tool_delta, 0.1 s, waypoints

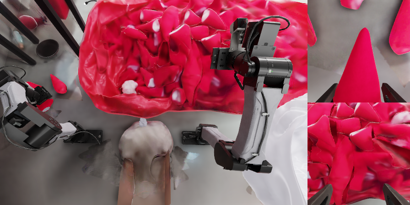R 248 481 347, 2 73 69, 100 0 -2, 80. L -575 747 270, -20 98 10, 67 6 74, 68. Camera 854, -1 94 33, 100 1 0

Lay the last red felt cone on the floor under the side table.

R500499500499500501501 L497489578502503499496
